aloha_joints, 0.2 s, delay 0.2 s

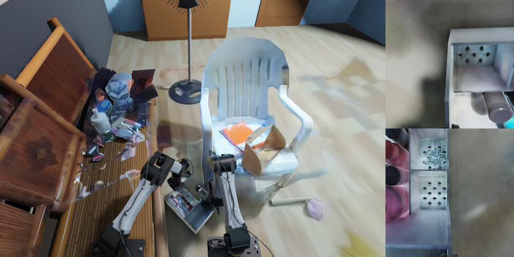R joints 9 155 38 46 -15 -35, 264 -140 110, 27 31 -91, 72 -70 -2, 3. L joints -30 166 101 -31 -1 15, 353 36 87, -9 8 -99, -72 -70 0, 3. Camera -109 -60 1222, 65 -1 -76, -2 -100 0
[-0.517, 2.902, 1.762, -0.536, -0.022, 0.267, 0.04, 0.155, 2.702, 0.657, 0.808, -0.262, -0.613, 0.04]

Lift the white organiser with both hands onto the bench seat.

[-0.589, 2.682, 1.683, -0.717, 0.008, 0.142, 0.00, 0.008, 2.287, 0.480, 0.464, -0.311, -0.825, 0.00]
